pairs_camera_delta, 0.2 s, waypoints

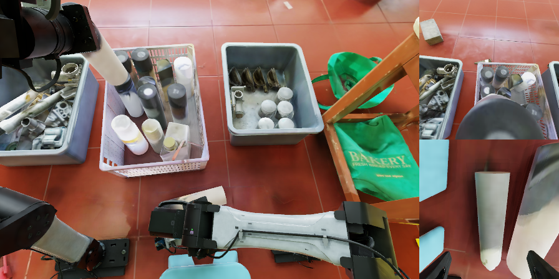R -20 242 589, -1 38 93, -34 -87 35, 87. L -244 -204 399, -12 -46 88, 99 -15 5, 46. Camera 717, 4 -39 -92

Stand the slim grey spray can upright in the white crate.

R: position x=+0 y=+0 z=+0 rotation rx=+0.0 ry=+0.0 rz=+0.1 grip=-3 | L: position x=+0 y=+0 z=+0 grip=-45
